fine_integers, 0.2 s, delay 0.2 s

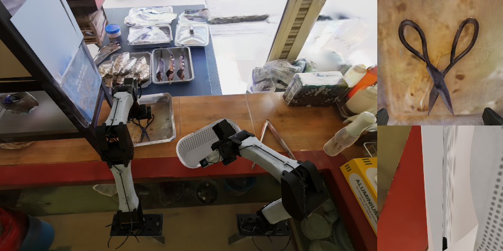R 269 -86 85, 22 19 -96, 83 47 29, 3. L 462 294 102, 17 1 -99, 16 -99 1, 95. Camera -130 33 923, 56 1 -83, 0 -100 -1
26949,-8639,8493,15097,26112,4246,289,46239,29368,10198,-31200,-2496,-2657,9460

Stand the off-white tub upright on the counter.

27289,-8446,8124,14940,26015,4447,0,46710,29332,9368,-31105,-2642,-2447,9460
